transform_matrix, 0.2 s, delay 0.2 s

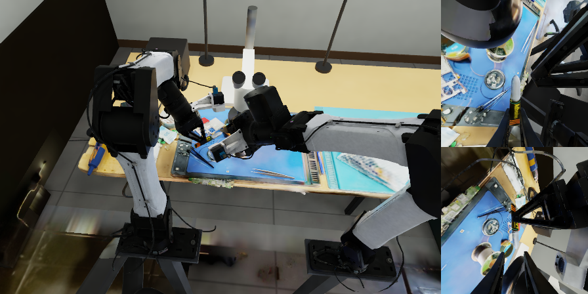R 260 90 137, 43 64 -64, 47 45 76, 31. L 260 159 111, -18 -51 -84, -88 -29 36, 17. Camera -236 63 722, 61 5 -79, 9 -100 0
right matrix: -0.773 0.469 0.428 0.260 0.626 0.451 0.637 0.090 0.105 0.760 -0.642 0.137; gripper: 0.031
left matrix: 0.433 -0.884 -0.177 0.260 -0.808 -0.293 -0.511 0.159 0.400 0.364 -0.841 0.111; gripper: 0.017

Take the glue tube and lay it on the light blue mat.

right matrix: -0.784 0.447 0.430 0.269 0.610 0.429 0.666 0.115 0.113 0.785 -0.609 0.125; gripper: 0.030
left matrix: 0.433 -0.884 -0.177 0.260 -0.807 -0.293 -0.512 0.159 0.400 0.365 -0.841 0.111; gripper: 0.000
